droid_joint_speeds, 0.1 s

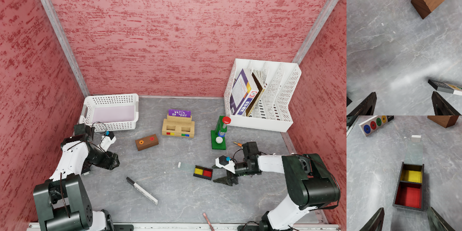R joints 6 96 35 -16 -58 -73, 240 -142 33, 4 84 -54, 100 -7 -3, 64. L joints 17 80 53 -54 19 33, 263 331 90, 23 -27 -93, -31 -93 19, 77. Camera -128 71 884, 64 -2 -77, 0 -100 2

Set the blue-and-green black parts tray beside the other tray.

[-0.01, 0.00, 0.00, -0.02, 0.00, -0.02, 0.31, 0.28, 0.17, 0.21, -0.06, -0.33, -0.38, 0.16]
